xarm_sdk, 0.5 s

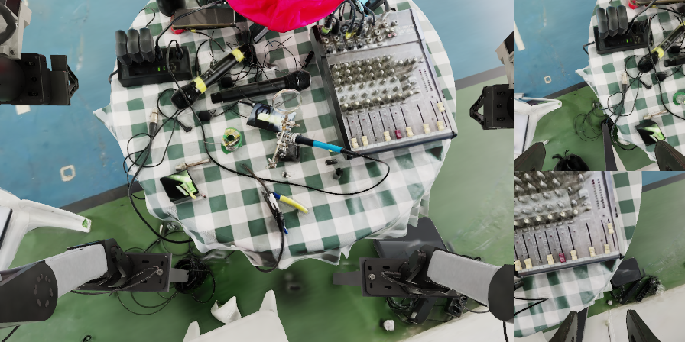R 279 -377 236, 36 1 -93, 6 -100 1, 42. L 272 356 312, 46 0 -89, 2 -100 1, 92. Camera -13 22 803, 29 0 -96, 2 -100 0
right.set_servo_cartesian([279.3, -377.2, 236.5, 179.5, -20.8, 3.4])
right.set_gripper_position(387)
left.set_servo_cartesian([271.7, 355.9, 312.0, 179.6, -27.6, 1.2])
left.set_gripper_position(850)

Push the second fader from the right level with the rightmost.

right.set_servo_cartesian([290.3, -393.1, 159.7, 180.5, -14.2, 10.9])
right.set_gripper_position(95)
